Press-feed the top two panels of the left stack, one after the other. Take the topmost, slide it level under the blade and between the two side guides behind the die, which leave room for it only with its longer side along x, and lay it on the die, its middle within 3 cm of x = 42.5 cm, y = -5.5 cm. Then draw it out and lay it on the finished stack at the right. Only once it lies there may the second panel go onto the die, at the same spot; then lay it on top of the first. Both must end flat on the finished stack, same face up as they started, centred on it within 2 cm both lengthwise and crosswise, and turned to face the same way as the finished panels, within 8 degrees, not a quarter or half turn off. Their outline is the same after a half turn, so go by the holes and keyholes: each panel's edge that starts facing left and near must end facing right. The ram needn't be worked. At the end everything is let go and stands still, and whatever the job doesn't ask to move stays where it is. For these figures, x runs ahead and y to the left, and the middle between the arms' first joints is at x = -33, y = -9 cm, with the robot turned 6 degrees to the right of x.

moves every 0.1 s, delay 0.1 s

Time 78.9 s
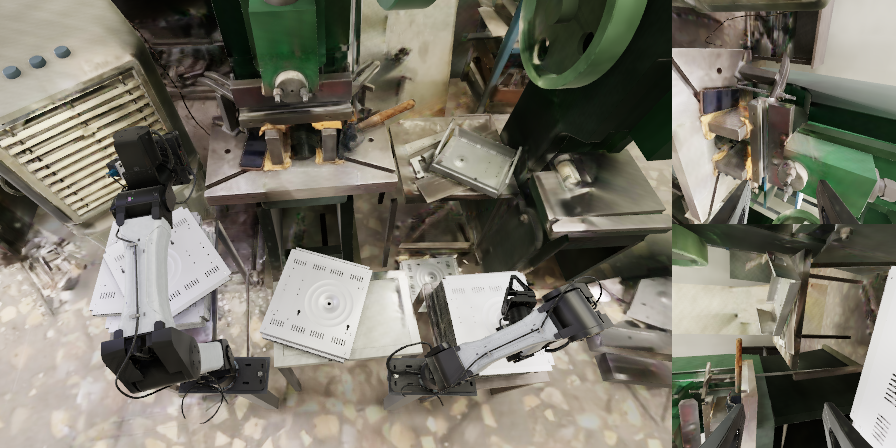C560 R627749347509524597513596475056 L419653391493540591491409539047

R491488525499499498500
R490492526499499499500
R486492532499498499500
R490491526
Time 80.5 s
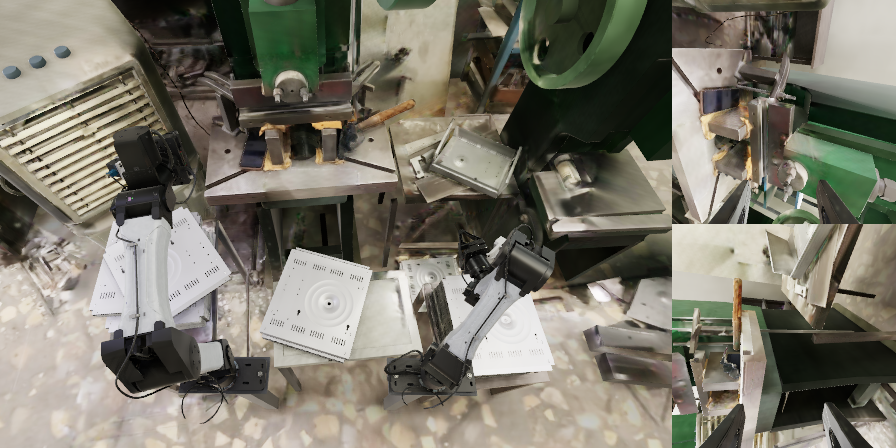C560 R595747382479527594521595478056 L419653391493540591491409539047

R482501521501500500500
R481501522501500500500
R475502524501499500500
R480501520
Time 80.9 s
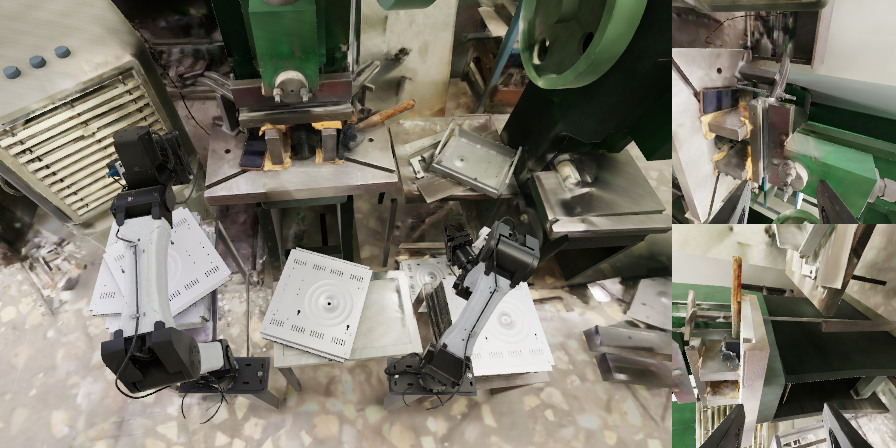C560 R585747388472527592523595479056 L419653391493540591491409539047

R480501518502501500500
R479501519502501500500
R474501522502500500500
R479499519
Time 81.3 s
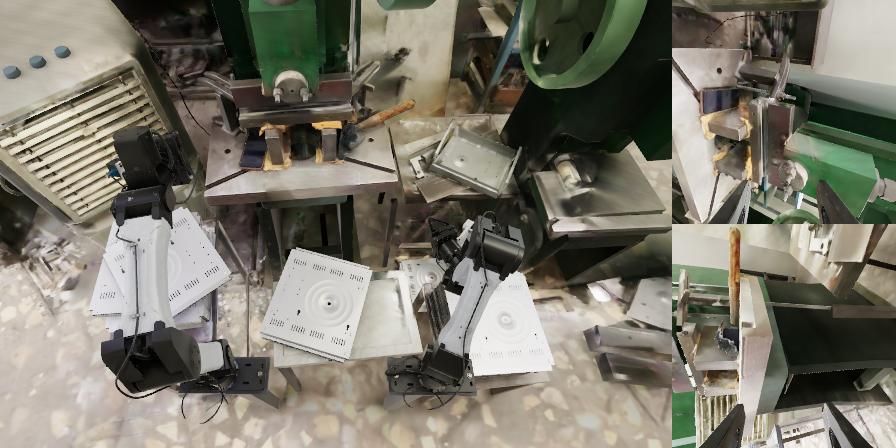C560 R574748393465527590524595480056 L419653391493540591491409539047

R478499516502500501500
R477500515502501501500
R471500517502500501500
R476499515503500501500
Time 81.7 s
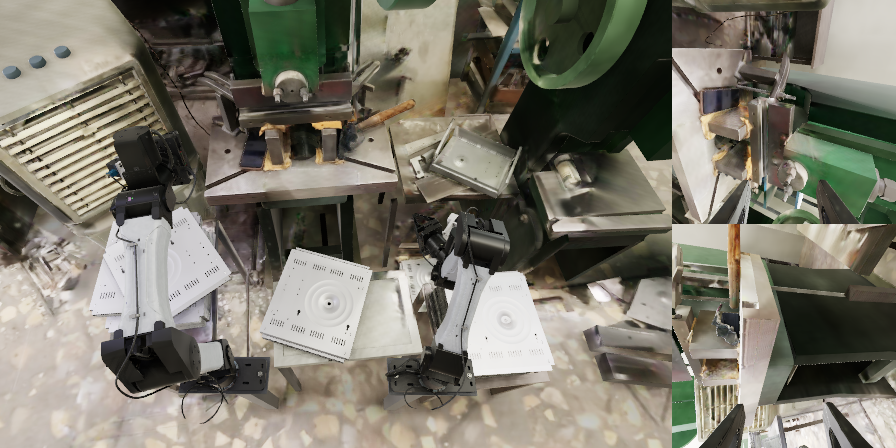C560 R563748396459527587525595482056 L419653391493540591491409539047

R476498514503500501500
R476499513503501501500
R470499514503500502500
R475499512503501501500
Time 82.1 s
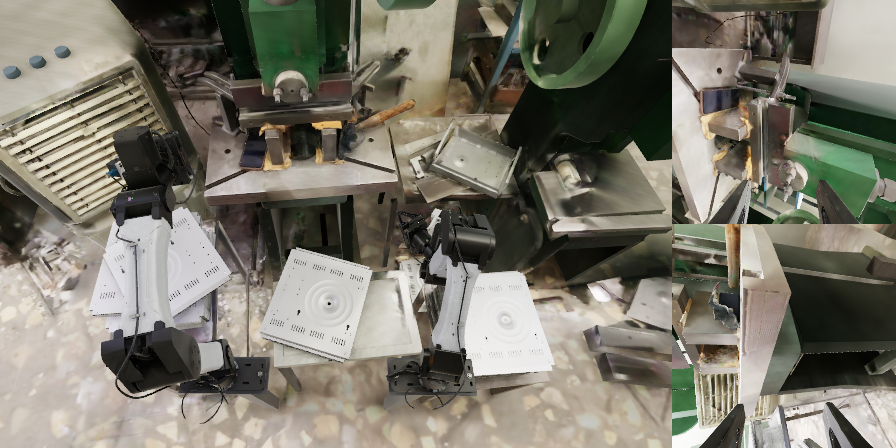C560 R553748398454527585525595483056 L419653391493540591491409539047

R474498511503501502500
R474498510503501502500
R469497510503501502500
R474497509503501502500
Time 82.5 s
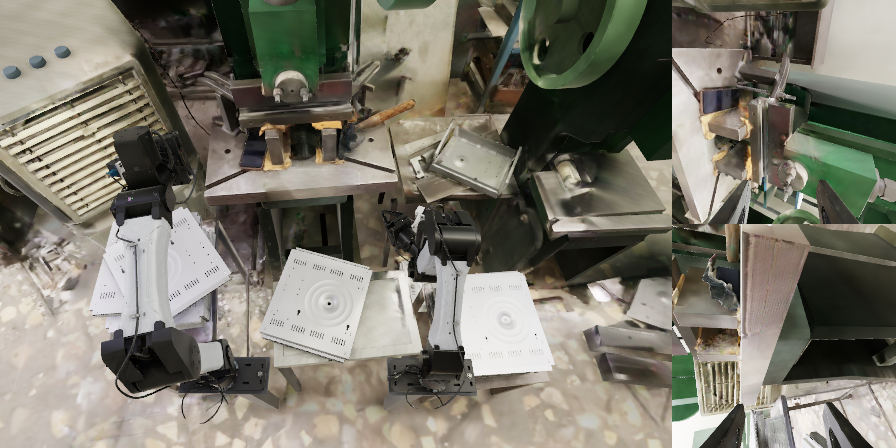C560 R539749400448526581525596486056 L419653391493540591491409539047

R474497507503501502500
R474498507503501502500
R468498506503500503500
R474498506503501503500
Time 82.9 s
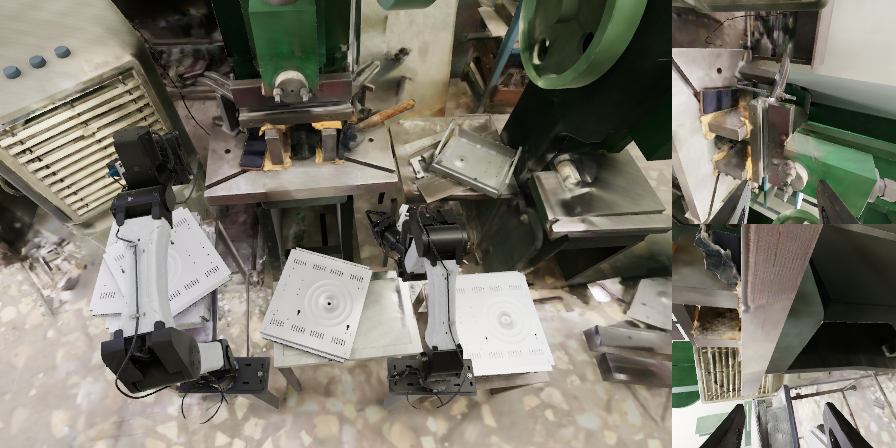C560 R527749399442525578525596487056 L419653391493540591491409539047

R473497504503501503500
R473497503503502503500
R468496503503501503500
R473496503503501503500
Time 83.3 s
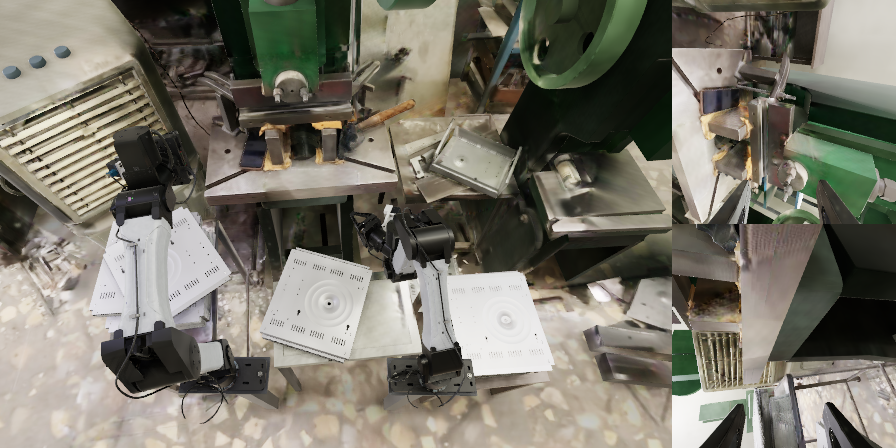C560 R515749397437524574525596489056 L419653391493540591491409539047

R474496502503501504500
R474497500502502504500
R468498498502501504500
R474497499502501504500
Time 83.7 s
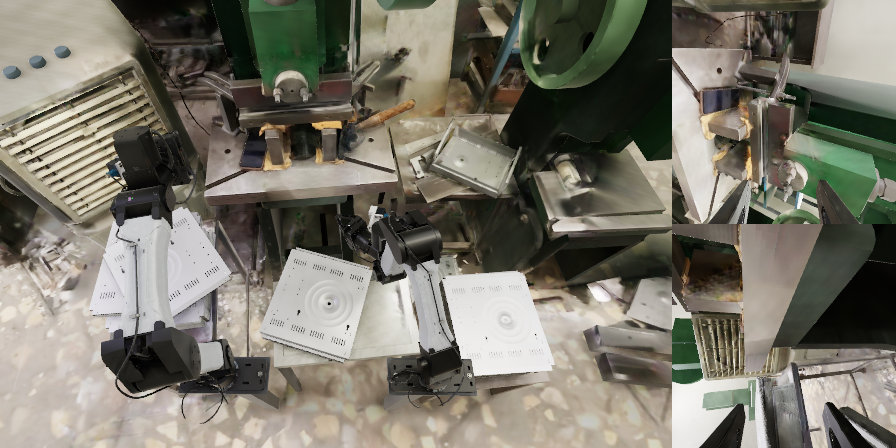C560 R503749395433523570524597490056 L419653391493540591491409539047

R473497498503501504500
R474497498503502504500
R469497495503501504500
R474496497502501504500
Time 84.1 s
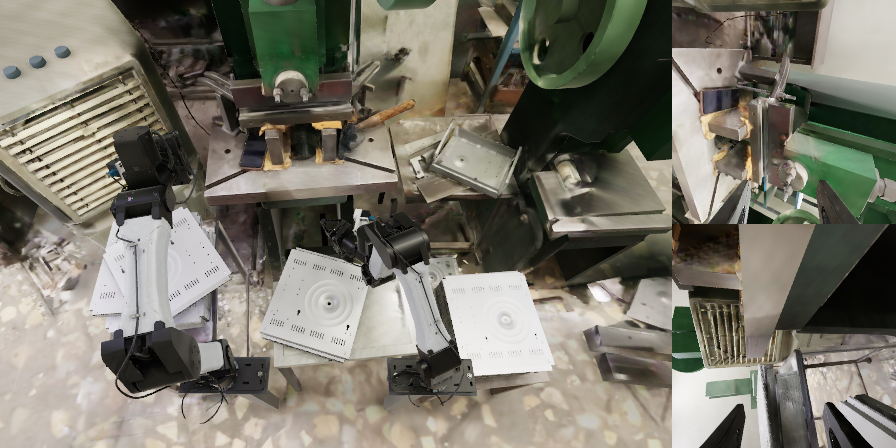C560 R492749391429523566523597492056 L419653391493540591491409539047

R474495495502501505500
R474496495502502505500
R469497491502501505500
R475497493502501505500
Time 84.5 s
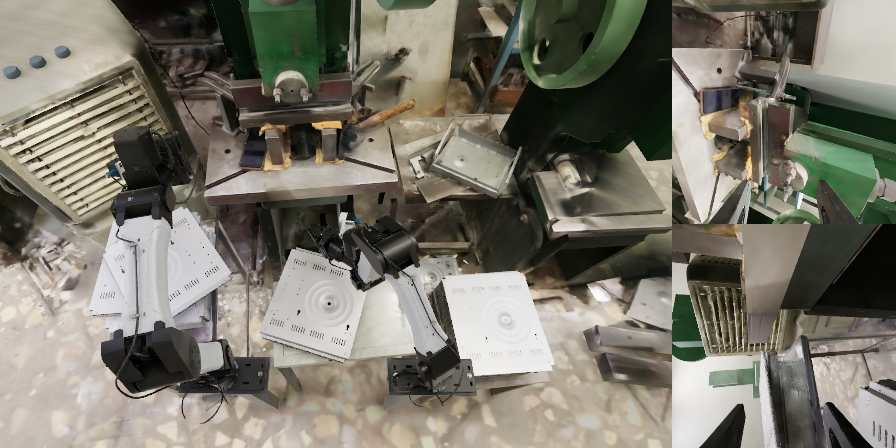C560 R481749386424521562522597493056 L419653391493540591491409539047

R475496492502501505500
R475495492502502505500
R471495489502501506500
R476495491502502506500
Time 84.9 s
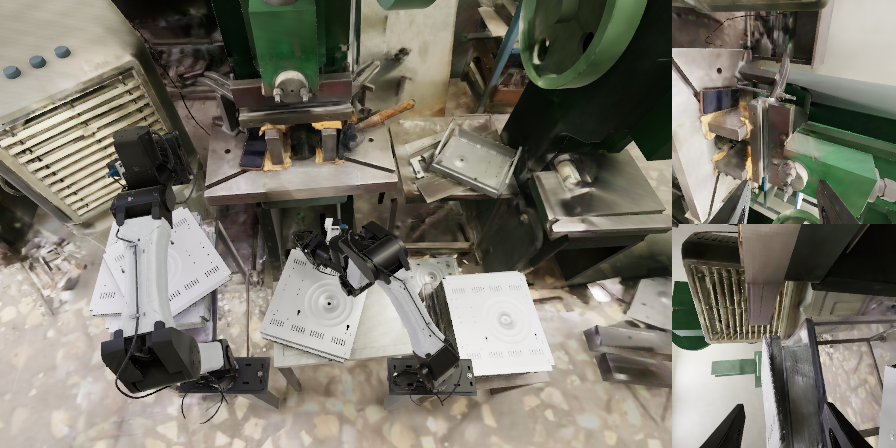C560 R472749381421520558521598494056 L419653391493540591491409539047

R476496489501501506500
R477496488501502506500
R473495486501501506500
R477495488501502506500
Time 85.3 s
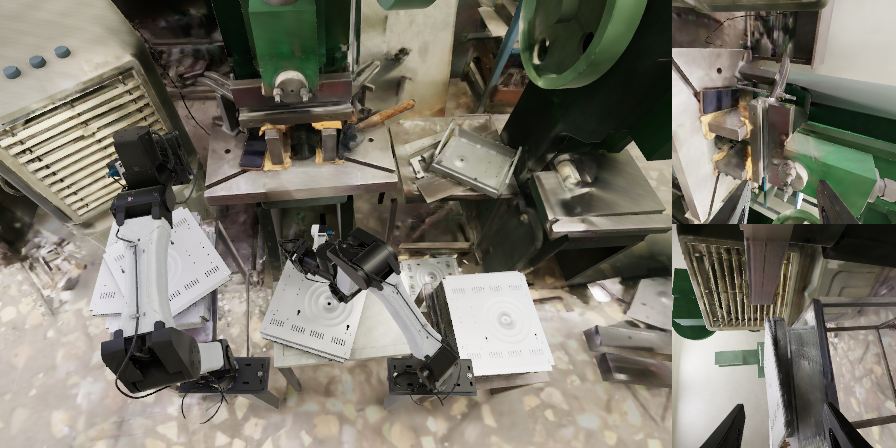C560 R461749372417518553519598495056 L419653391493540591491409539047

R478495486501502506500
R478496486500502506500
R475496482500501506500
R479496486500501506500
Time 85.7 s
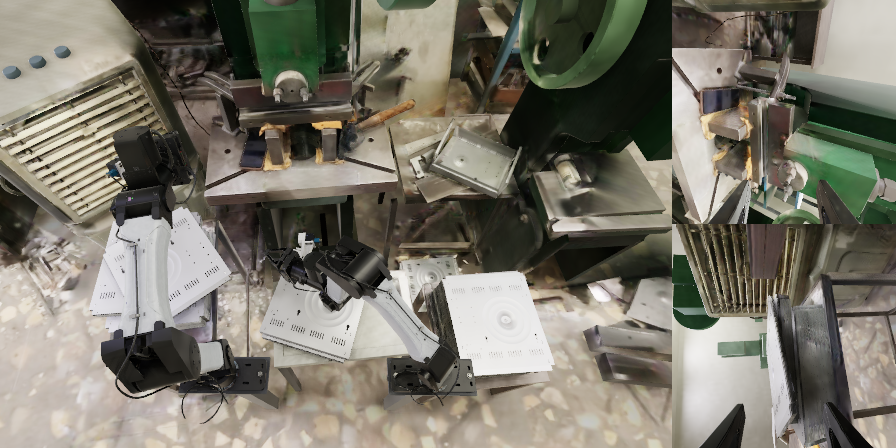C560 R453748365414517549517598496056 L419653391493540591491409539047

R479497485500501506500
R479498485500502506500
R476498481500502507500
R482497486500502506500
